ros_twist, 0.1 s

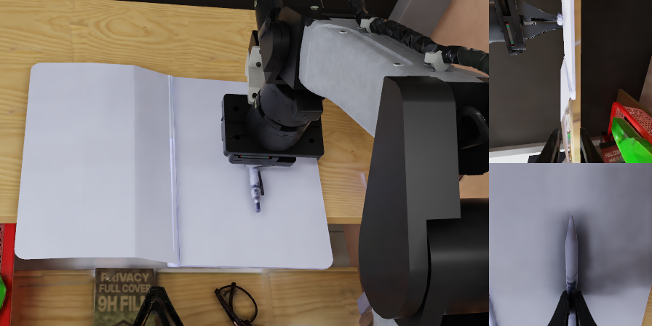R 431 -217 21, 19 -1 -98, -2 -100 1, 9. L 265 -101 12, 100 -6 -8, -8 3 -100, 22. Camera -8 -17 683, 53 -23 -81, -11 -97 21

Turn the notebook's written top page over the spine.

right_twist: {linear: {x: 0.000, y: 0.000, z: 0.000}, angular: {x: 0.00, y: 0.00, z: 0.00}}
right_gripper: {position: 0.006}
left_twist: {linear: {x: 0.000, y: 0.000, z: 0.000}, angular: {x: 0.00, y: 0.00, z: 0.00}}
left_gripper: {position: 0.022}
